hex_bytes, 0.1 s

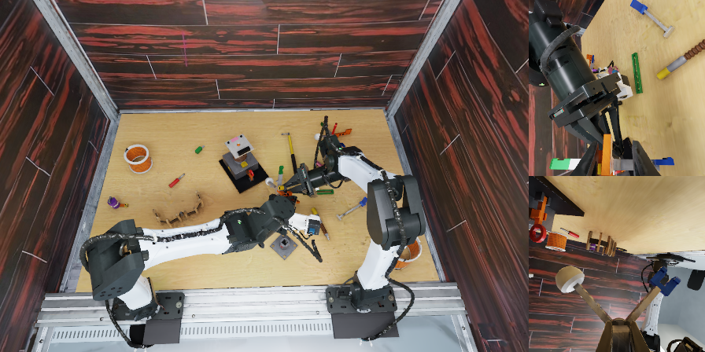R 73 800 417, -89 42 -16, 26 20 -94, 14. L 93 761 351, 54 54 65, -9 80 -59, 31. Camera 936, 1 86 50, 100 -1 0

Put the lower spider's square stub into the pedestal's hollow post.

800800800800800800FFF800800800800800800AA7
